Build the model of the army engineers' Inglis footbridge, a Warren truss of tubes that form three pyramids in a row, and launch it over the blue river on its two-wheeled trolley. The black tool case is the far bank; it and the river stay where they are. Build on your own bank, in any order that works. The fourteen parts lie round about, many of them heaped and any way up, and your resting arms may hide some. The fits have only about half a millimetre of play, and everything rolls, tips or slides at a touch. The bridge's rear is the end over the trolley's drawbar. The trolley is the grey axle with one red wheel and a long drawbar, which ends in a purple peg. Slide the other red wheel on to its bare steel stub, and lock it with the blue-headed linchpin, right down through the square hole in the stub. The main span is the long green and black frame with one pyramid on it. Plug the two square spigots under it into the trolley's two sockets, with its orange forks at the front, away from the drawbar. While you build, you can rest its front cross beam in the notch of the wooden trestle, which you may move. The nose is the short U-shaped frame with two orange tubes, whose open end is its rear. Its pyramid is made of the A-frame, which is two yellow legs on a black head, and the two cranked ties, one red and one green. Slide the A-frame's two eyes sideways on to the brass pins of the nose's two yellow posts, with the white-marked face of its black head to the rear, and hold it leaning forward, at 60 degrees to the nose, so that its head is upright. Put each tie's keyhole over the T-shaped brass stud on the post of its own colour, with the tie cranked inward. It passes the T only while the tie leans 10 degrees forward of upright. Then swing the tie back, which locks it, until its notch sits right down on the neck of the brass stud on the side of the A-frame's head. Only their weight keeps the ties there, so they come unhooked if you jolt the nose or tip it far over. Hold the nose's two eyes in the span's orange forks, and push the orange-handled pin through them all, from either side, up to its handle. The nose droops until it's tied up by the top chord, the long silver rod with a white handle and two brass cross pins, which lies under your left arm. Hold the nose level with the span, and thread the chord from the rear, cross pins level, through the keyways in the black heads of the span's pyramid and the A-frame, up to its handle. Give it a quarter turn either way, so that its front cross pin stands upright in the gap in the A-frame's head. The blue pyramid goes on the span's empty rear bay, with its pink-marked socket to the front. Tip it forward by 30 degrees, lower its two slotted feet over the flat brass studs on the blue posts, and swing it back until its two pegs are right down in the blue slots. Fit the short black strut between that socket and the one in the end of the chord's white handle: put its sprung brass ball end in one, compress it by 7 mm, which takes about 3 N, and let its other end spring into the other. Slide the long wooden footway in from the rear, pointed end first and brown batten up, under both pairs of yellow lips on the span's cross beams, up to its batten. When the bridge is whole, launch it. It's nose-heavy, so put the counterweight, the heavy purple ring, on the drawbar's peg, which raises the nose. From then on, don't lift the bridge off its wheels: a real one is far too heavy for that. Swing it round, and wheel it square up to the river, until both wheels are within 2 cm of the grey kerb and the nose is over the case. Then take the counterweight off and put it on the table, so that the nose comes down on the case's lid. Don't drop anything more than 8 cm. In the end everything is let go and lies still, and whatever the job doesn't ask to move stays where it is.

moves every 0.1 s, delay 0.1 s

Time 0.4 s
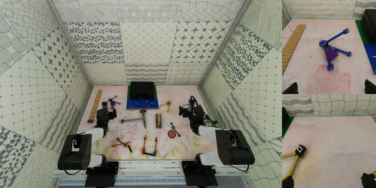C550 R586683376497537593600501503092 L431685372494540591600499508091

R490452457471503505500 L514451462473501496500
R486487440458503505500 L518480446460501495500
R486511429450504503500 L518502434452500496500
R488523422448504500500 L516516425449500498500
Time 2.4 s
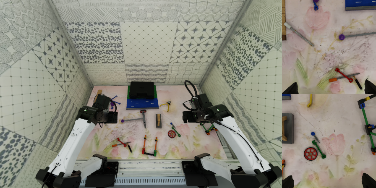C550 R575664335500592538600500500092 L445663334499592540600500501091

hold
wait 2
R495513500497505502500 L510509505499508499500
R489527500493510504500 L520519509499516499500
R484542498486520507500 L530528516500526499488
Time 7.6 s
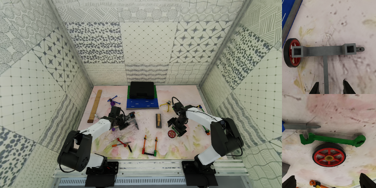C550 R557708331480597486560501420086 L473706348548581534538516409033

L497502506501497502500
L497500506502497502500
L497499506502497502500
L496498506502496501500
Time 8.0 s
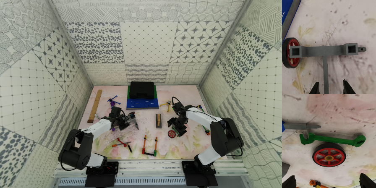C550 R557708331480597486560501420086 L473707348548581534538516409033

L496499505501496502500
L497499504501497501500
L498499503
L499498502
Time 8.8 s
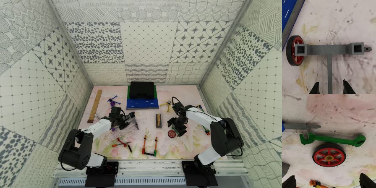C550 R557708331480597486560501420086 L472707350546581537540518410033

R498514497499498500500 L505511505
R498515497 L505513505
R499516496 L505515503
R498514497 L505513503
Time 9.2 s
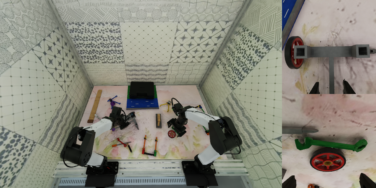C550 R557712330481597484561499421086 L473710351546581537541518410033

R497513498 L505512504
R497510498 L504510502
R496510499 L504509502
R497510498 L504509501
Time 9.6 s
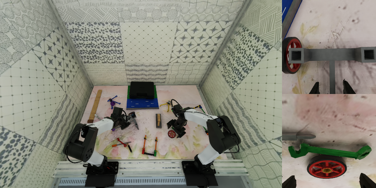C550 R557715330481597485561500421086 L473712353546581538541518411033

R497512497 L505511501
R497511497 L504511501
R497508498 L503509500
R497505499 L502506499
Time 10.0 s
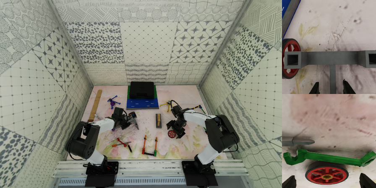C550 R556717330481597485562500421086 L474714353546581538541518411033

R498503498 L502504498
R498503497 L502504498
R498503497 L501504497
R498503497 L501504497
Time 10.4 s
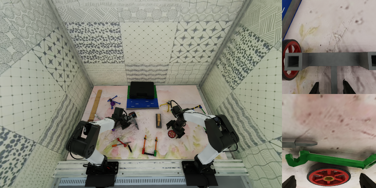C550 R556718330481597486562501421086 L475714354546580538541519411033

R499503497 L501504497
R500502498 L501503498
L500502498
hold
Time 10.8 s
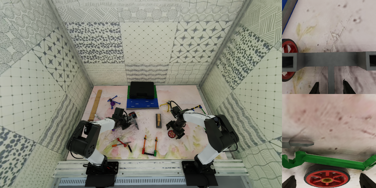C550 R556718329481597485562500421086 L475715353546581537540518410033

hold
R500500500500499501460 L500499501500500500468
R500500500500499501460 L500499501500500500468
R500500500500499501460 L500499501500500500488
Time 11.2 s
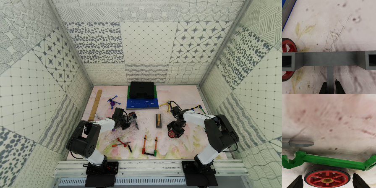C550 R556718329481597485562500421059 L475715353546581537540518410007

R500500500500500500460 L500499500500500500493
R500500500500499500460 L500499500500500500493
R500500500500499500460 L500499500500500500493
hold
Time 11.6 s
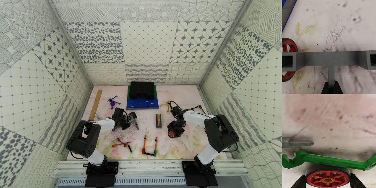C550 R556718329480597485562500422059 L475715353546581537540518410008

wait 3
R499489502501500500490 L502488503501500499493
R497479504502500501490 L504477505502500499493
R491469505509495499490 L518471506496503494493
R483460508518490497490 L533466509490505489493
R475460507528484496490 L552469513481506481493
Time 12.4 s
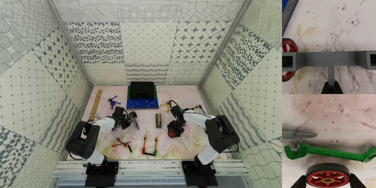C550 R553713329481598488566504425059 L478710355548581534540515409008

R472465509533481495490 L563479510471506476493
R473472512538481494490 L563489503467506476493
R475476515540481493490 L560490498467506478493
R475475520543481494490 L549486495473506482493
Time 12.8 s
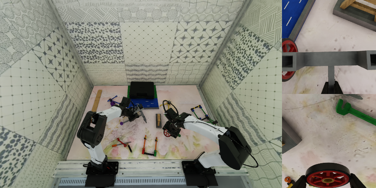C550 R543706327486598514584519449059 L496706361564576512535485408008

R473471526545481495490 L541484495479505485493
R471467528547480496490 L525487493486504489493
R469464528548480497490 L514491492491502492493
R465461530548480498490 L507493493494502494493
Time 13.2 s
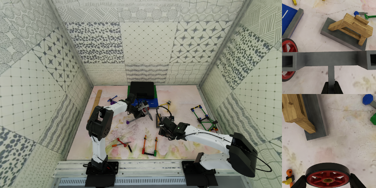C550 R535702328484588544595526483059 L504704361571571499531468410008

R462457531548480500490 L506494496496502495493
R462457534542484502490 L506494497497502495493
R465459534536488503490 L506494498497502496493
R473466533526495505490 L505495499498501496493
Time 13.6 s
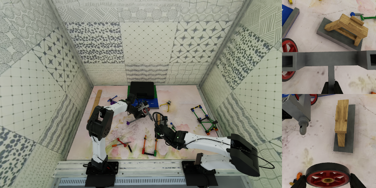C550 R526697334474569567596523515059 L505704360572569497529465411008

R482475529518499505490 L504496500
R490479521512501505490 L502498500
R494480516509502506490
R495481513507503506490
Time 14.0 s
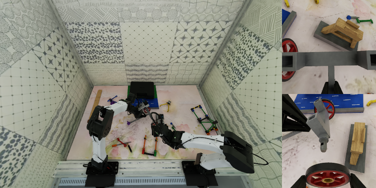C550 R522696338471563572596520521059 L506703360574567495528463411008

R496482511507503506490
R496483511506504506490
R496483511506504506490
R497485509505503506490
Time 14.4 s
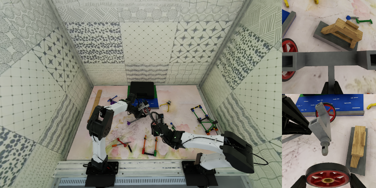C550 R521694339470561574595521521059 L506703360574567495528463412008

R497487507504502505490
R497490504503501503490
R498493502
R498495501
